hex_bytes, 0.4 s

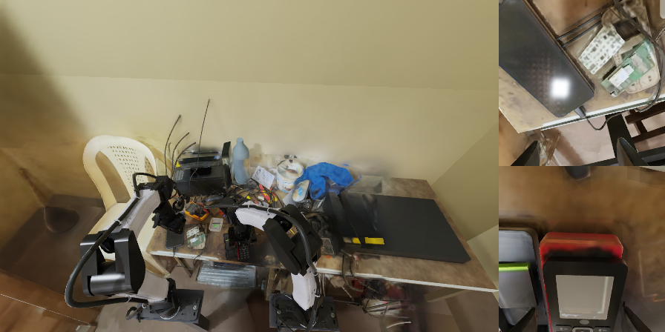R -42 818 337, -1 100 -5, 98 2 17, 62. L -311 735 364, 0 100 -1, 92 0 -40, 58. Camera 845, -1 72 69, 100 2 0

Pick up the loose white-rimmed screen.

83F8055AD8098F783251F8008008008008008005E4
